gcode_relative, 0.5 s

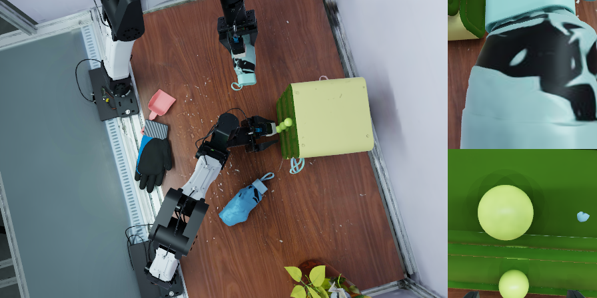R 438 26 60, 95 -8 -30, -9 -100 -1, 54. L 401 279 148, 10 -56 -82, -97 14 -20, 53. Camera 269 -38 915, 1 6 -100, 97 -25 -1

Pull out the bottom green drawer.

T1 G91 G1 X12.5 Y0.2 Z-8.5 A0.1 B0.3 C0.0 S53.7
T2 G91 G1 X-1.1 Y-0.2 Z0.0 A-0.1 B0.4 C0.1 S13.4
